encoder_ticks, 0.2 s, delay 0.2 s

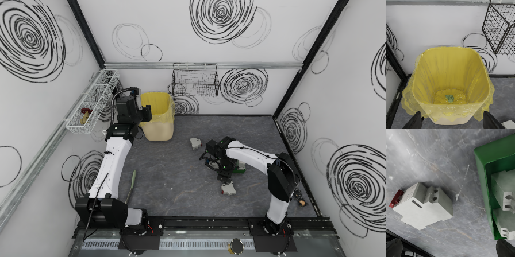R joints 43 106 82 -79 8 -22, 225 -127 92, -7 -26 -96, 92 -40 4, 93. L joints 0 80 86 -28 -1 0, 435 301 375, 93 -1 -37, -1 -100 0, 59. Camera -130 64 888, 65 0 -76, 0 -100 0
2534,3257,2982,1146,2138,1796,93,2043,2956,3025,1730,2042,2048,59

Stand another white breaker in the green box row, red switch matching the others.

2612,3215,2922,1165,2179,1652,93,2043,2956,3025,1730,2042,2048,58
